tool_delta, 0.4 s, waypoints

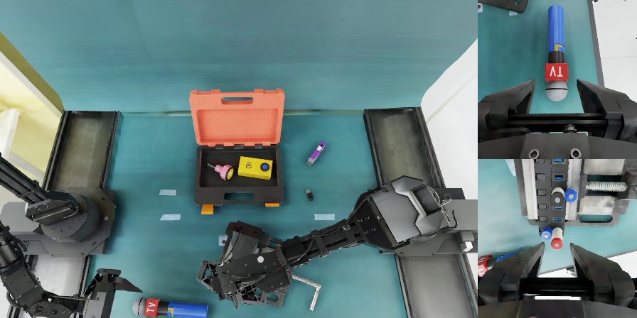R -23 760 30, 2 100 0, 95 -2 -33, 34. L -263 794 -18, 64 77 -5, -8 0 -100, 60. Camera 873, -2 91 42, 100 2 0

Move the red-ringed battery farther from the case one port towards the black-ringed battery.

R501499518498500500499 L500500500500500500501
